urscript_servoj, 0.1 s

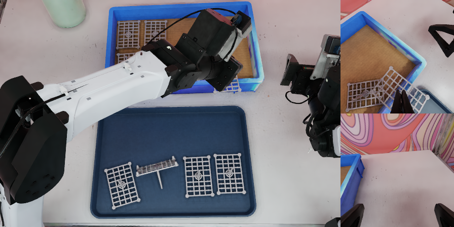R joints 2 98 26 54 8 4, 418 -313 103, 95 -11 -30, -12 -99 -2, 96. L joints -47 118 93 -20 0 0, 386 -106 137, 48 -52 -71, -73 -69 1, 3. Camera -2 1 725, 41 3 -91, 1 -100 -3
servoj([0.0423, 1.7094, 0.4497, 0.9441, 0.1398, 0.0639]) # right
rq_move(0) # right
servoj([-0.8148, 2.0583, 1.6220, -0.3426, -0.0031, -0.0086]) # left
rq_move(246) # left

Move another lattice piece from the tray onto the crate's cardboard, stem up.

servoj([-0.7978, 2.1668, 1.8168, -0.4309, 0.0405, 0.0366]) # left
rq_move(255) # left
